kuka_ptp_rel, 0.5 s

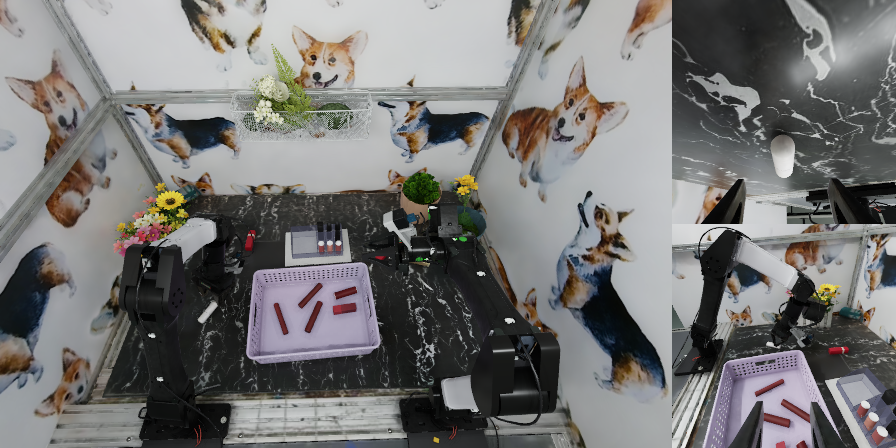R joints 0 79 64 -37 -80 -48, 286 -128 292, 8 98 -16, 99 -9 -5, 32. L joints -5 121 89 -80 -9 23, 302 299 49, -36 20 -91, -50 -86 1, 58. Camera -129 -44 889, 64 -2 -77, -3 -100 0

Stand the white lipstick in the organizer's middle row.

R: GRIP(32.0)
L: PTP_REL {A1 0.20, A2 0.22, A3 -2.73, A4 3.25, A5 0.21, A6 0.29}
L: GRIP(58.4)
